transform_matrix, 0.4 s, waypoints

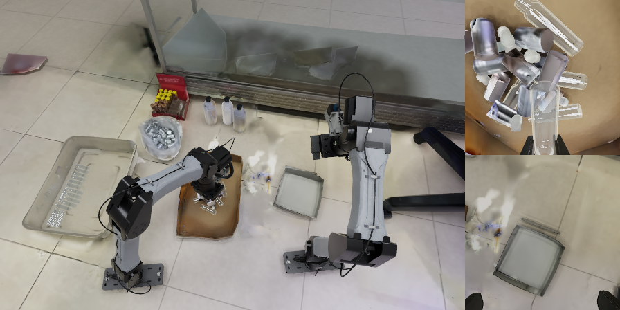R 270 -350 313, 45 0 -89, 2 -100 0, 92. L 248 39 78, -3 3 -100, -66 -75 -1, 16. Camera -143 -40 989, 52 -2 -85, -8 -100 -2
right matrix: 0.893 0.017 0.450 0.270 0.017 -1.000 0.004 -0.350 0.450 0.004 -0.893 0.313; gripper: 0.092
left matrix: 0.748 -0.663 -0.028 0.248 -0.663 -0.748 0.032 0.039 -0.042 -0.005 -0.999 0.078; gripper: 0.016

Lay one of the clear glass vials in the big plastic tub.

right matrix: 0.892 0.017 0.451 0.270 0.017 -1.000 0.003 -0.350 0.451 0.004 -0.893 0.313
left matrix: 0.751 -0.660 -0.005 0.249 -0.660 -0.751 0.017 0.045 -0.015 -0.010 -1.000 0.095; gripper: 0.009
